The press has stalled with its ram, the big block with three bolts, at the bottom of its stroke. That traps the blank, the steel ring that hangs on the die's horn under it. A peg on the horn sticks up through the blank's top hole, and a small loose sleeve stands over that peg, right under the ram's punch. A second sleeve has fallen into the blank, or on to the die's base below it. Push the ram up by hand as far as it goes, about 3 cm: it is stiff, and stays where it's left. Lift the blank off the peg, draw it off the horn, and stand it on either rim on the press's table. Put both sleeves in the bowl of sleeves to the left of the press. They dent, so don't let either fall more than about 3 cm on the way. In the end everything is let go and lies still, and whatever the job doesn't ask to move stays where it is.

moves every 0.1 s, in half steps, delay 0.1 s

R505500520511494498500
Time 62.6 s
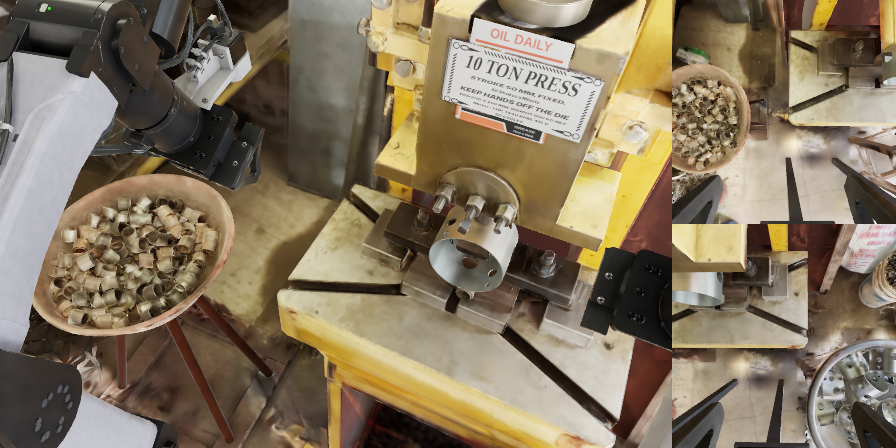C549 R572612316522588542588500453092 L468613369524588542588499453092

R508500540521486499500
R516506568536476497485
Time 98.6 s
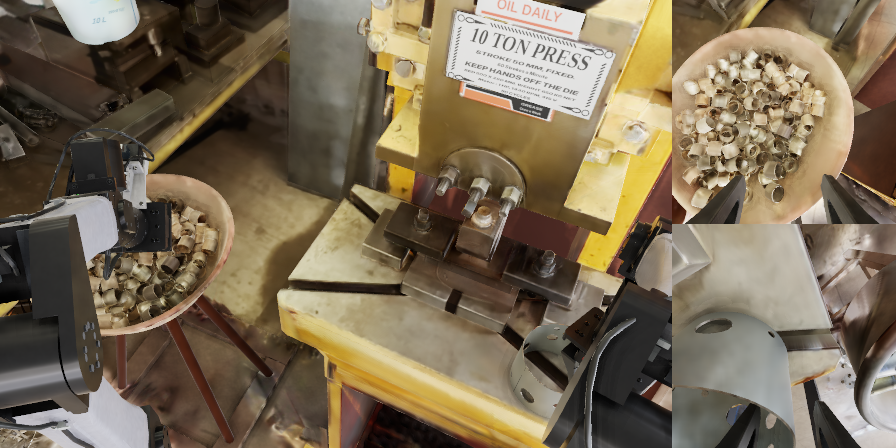C549 R582676330497600491560495420040 L430669393496578562600502503058

R501424497501498497500 L516480488501506494500
R506406494508496490500 L514478492504506495500
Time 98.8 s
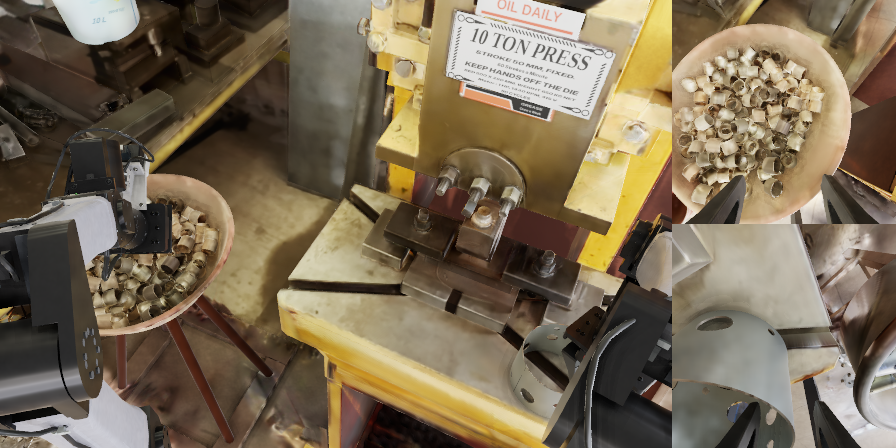C549 R583674330497600491560495420040 L430669392497579561600502503058

R505404485515494486500 L513476494504506495500
R502400466523490476500 L513476494504506495500
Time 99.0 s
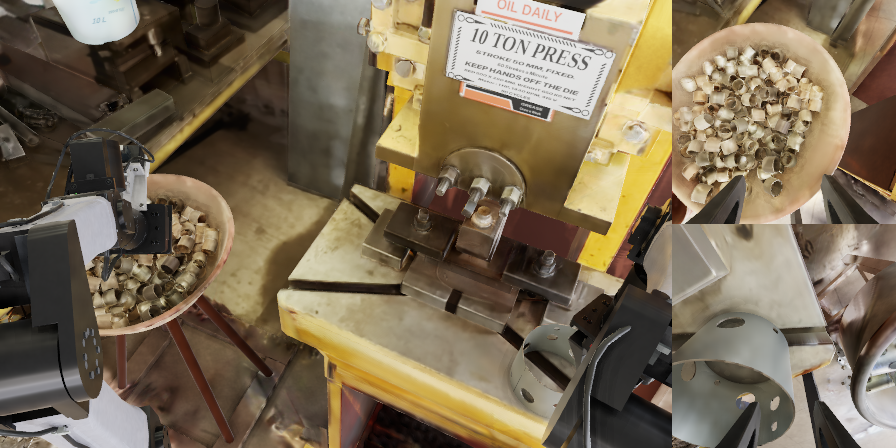C549 R583668331499600494560496420040 L430669392497579561600502502058

R502398454529486470500 L515476493504506495500
R501412445529486470500 L511480495504504495500
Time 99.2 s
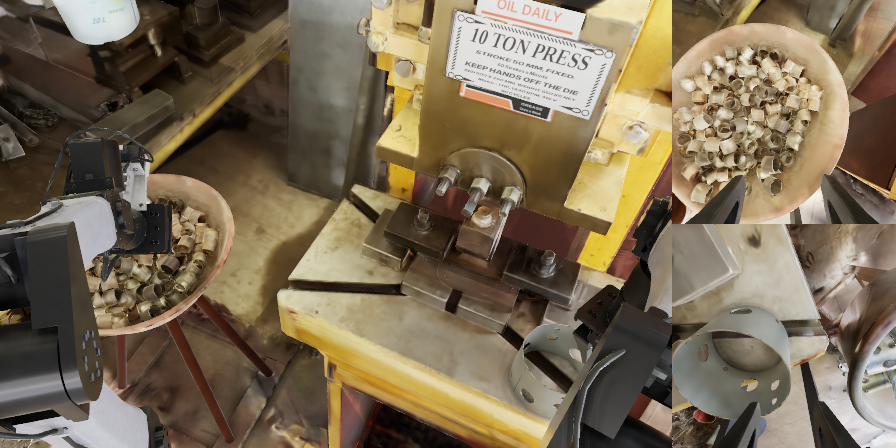C549 R582662329503600500561498420040 L431668392498579561600501502058

R511422453529488468500 L508488497
R516446469523490472500 L504496500
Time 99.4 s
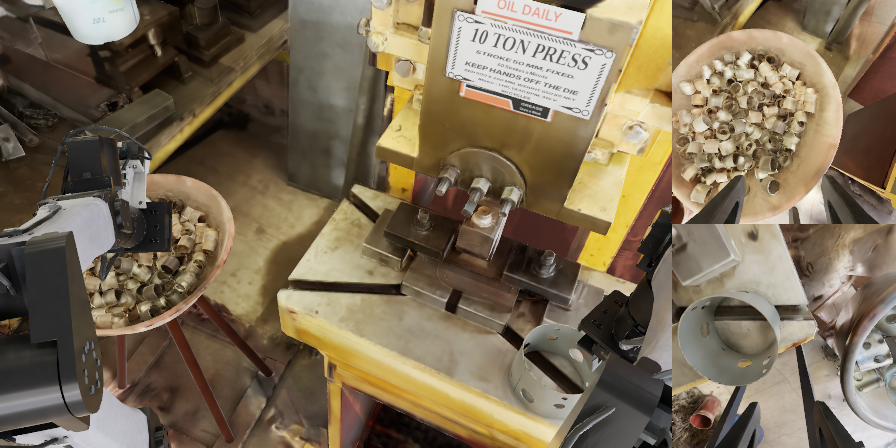C549 R581655324508599506562500421040 L431666391499578562600500501058

R516462481517492478500
R517476494509494485500
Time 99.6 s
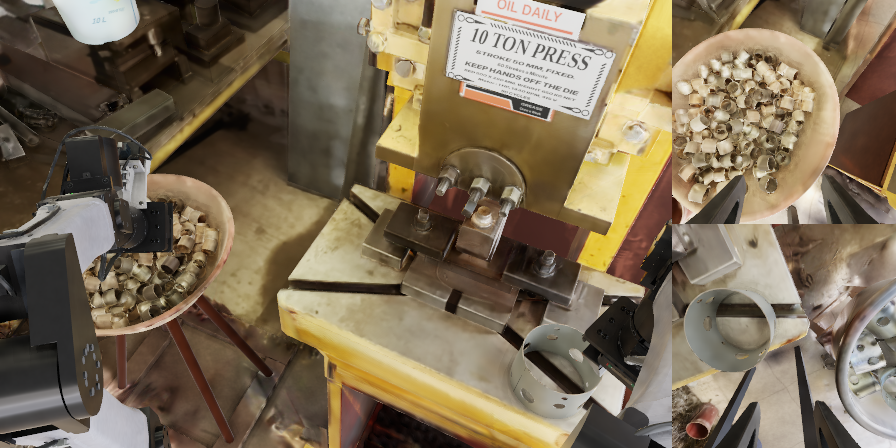C549 R580651321512599512563501422040 L432667391500578562600500500058

R518486498506496487500 L499498503
R517488501504496488500 L498496504
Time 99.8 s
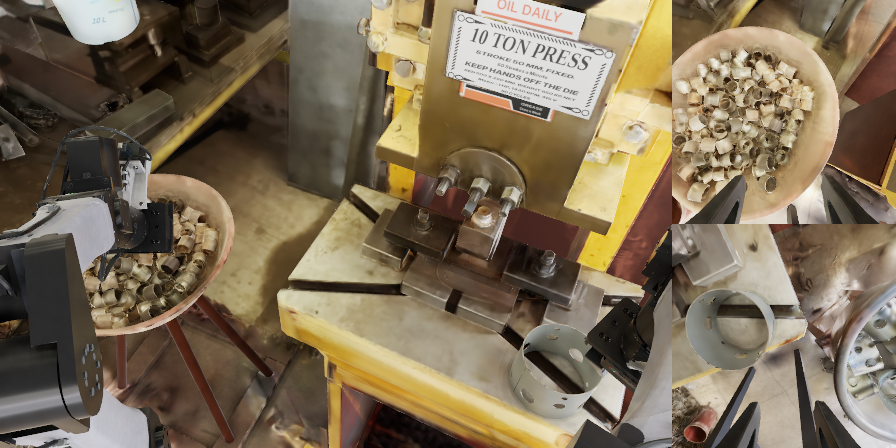C549 R581650320514598513563502422040 L432667391501579562600499500058

R515488502504496488500 L498496504
R515488502504496488500 L498496504
R515488502504496488500 L498496504
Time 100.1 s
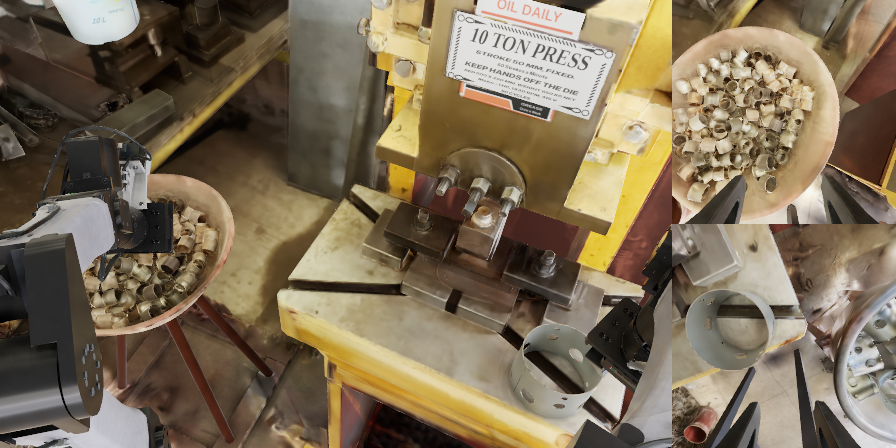C549 R581650320514598513563502423040 L432667391501579562600499500058

R514488500504496488500 L498496504
R511488498504498491500 L498496504
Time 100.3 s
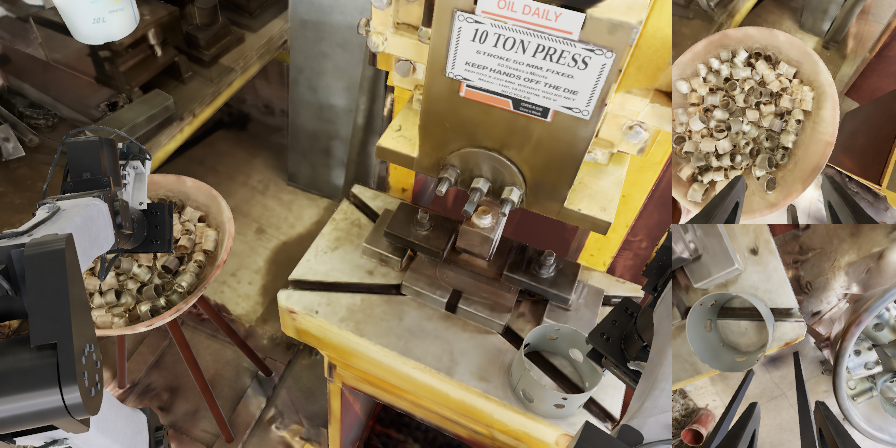C549 R581650321515598514564501423040 L432667391501579562600499500058

R508492497501498494500 L499496503
R506498499 L499498503
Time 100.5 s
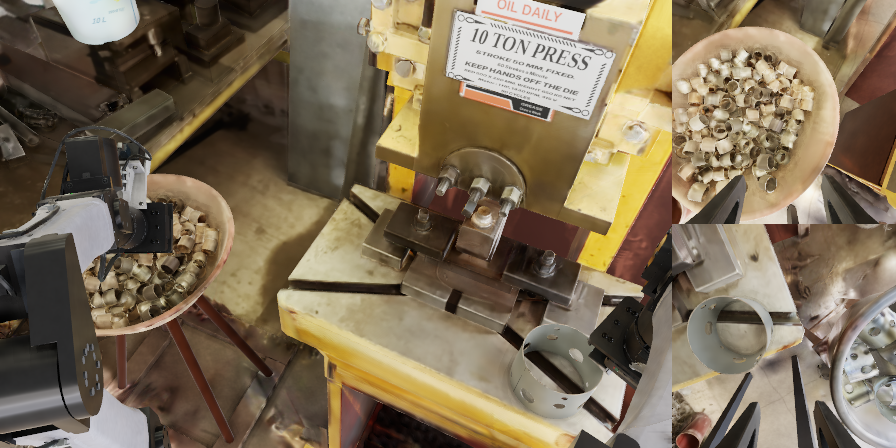C549 R582649320518597516565500424040 L432667391501579562600499500058

hold
hold
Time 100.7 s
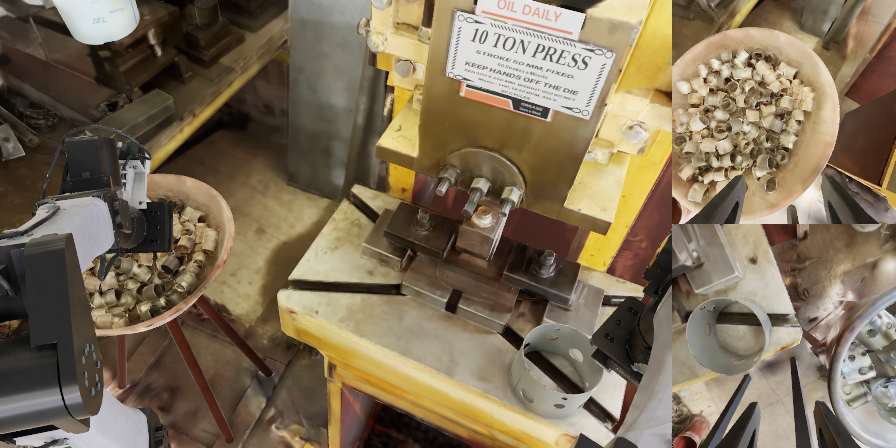C549 R583649320519597516565500424040 L432666391501579562600499500058

hold
hold
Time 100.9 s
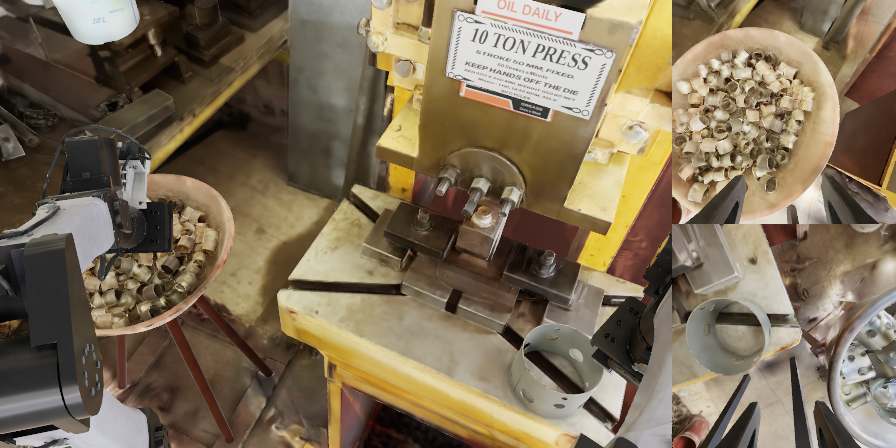C549 R583649320519597516565500424040 L432666391501579562600499500058

hold
hold
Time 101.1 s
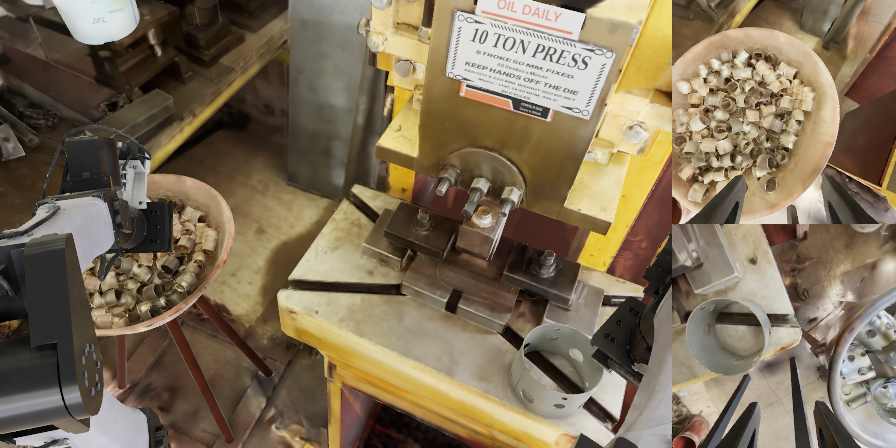C549 R583649320519597516565500424040 L432666391501578562600499500058

hold
hold
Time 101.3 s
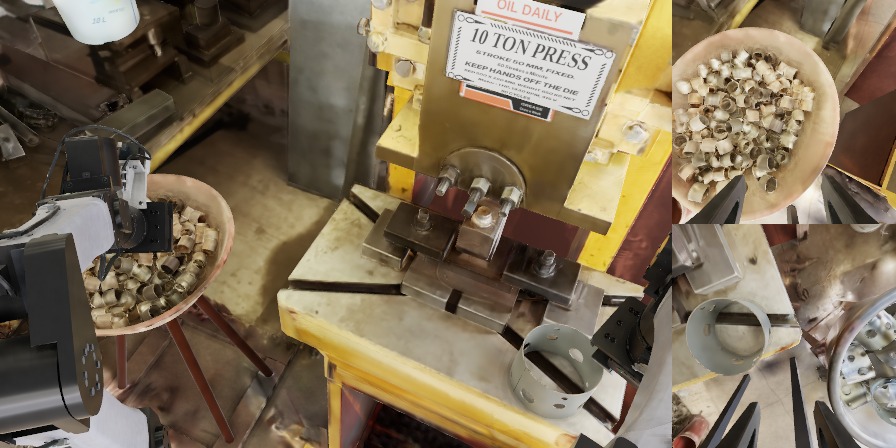C549 R583649320519597516565500424040 L432666391501578562600499500058

hold
hold
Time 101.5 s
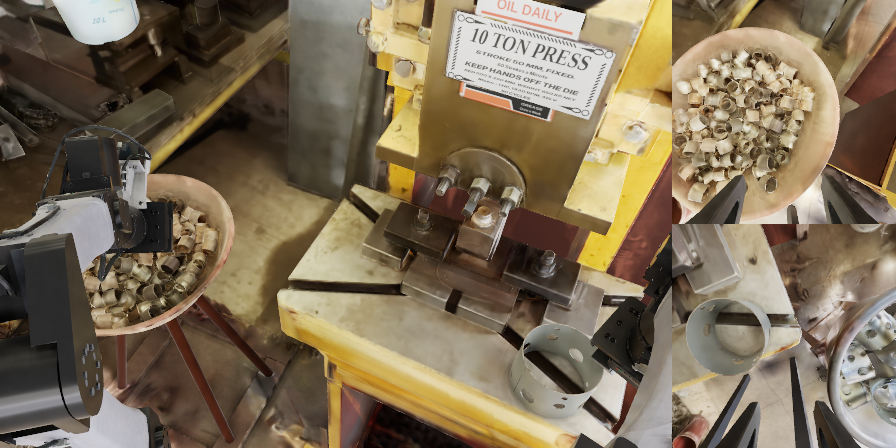C549 R583649320519597516565500424040 L432666391501578562600499500058

hold
hold
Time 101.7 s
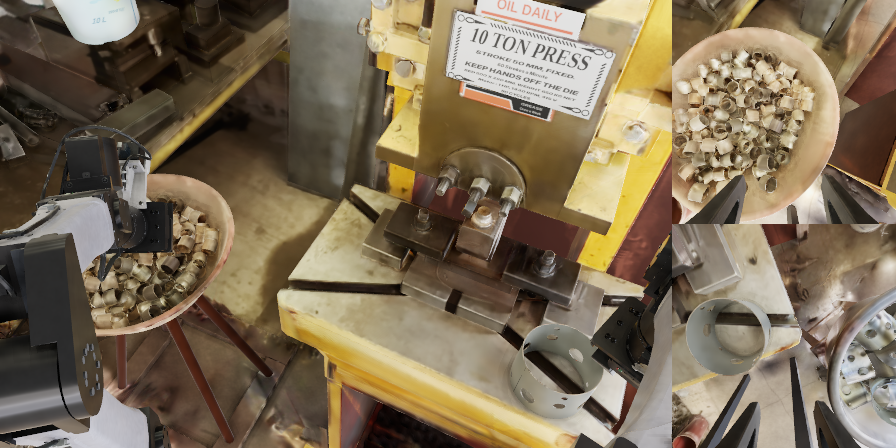C549 R583649320519597516565500424040 L432666391501578562600499500058

hold
hold
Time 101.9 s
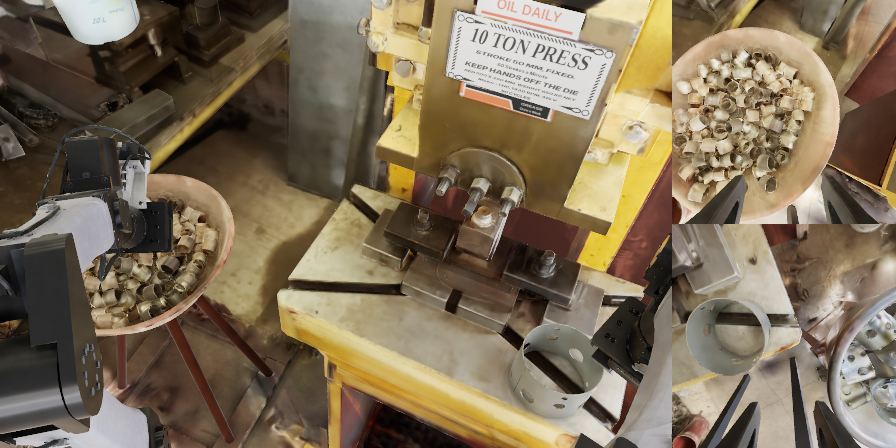C549 R583649320519597516565500424040 L432666391501578562600499500058

done
